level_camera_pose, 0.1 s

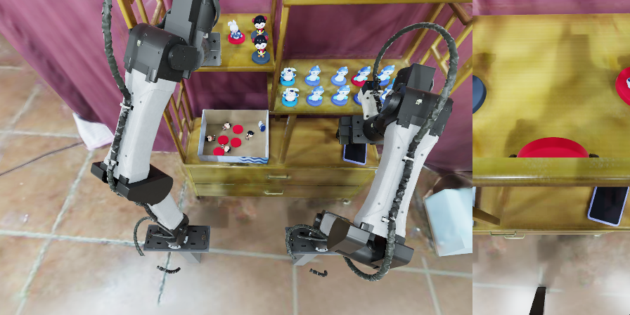R 304 523 386, 1 89 46, 100 0 -2, 93. L -90 358 529, -1 51 86, 100 3 0, 44. Camera 839, -2 85 52, 100 2 0
R576631347501589546600500498093 L478589382499551586600503500044

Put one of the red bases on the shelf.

L477591383497549587600501502042
